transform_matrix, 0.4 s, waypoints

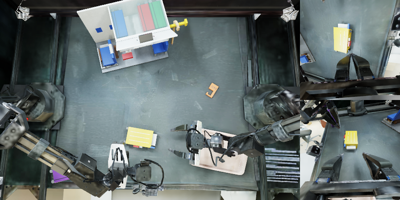R -128 -72 72, 7 88 -46, 99 -11 -5, 63. L -176 97 81, 31 -20 -93, -95 -2 -32, 0. Camera -112 0 867, 17 1 -99, 1 -100 -1
right matrix: 0.095 0.993 0.072 -0.128 0.458 -0.107 0.882 -0.072 0.884 -0.051 -0.465 0.072; gripper: 0.063
left matrix: -0.046 -0.949 0.313 -0.176 -0.980 -0.017 -0.196 0.097 0.192 -0.315 -0.929 0.081; gripper: 0.000

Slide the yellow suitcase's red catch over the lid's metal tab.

right matrix: 0.069 0.989 0.128 -0.138 0.441 -0.145 0.886 -0.059 0.895 -0.005 -0.446 0.054
left matrix: -0.043 -0.950 0.310 -0.176 -0.979 -0.022 -0.201 0.096 0.197 -0.312 -0.929 0.083
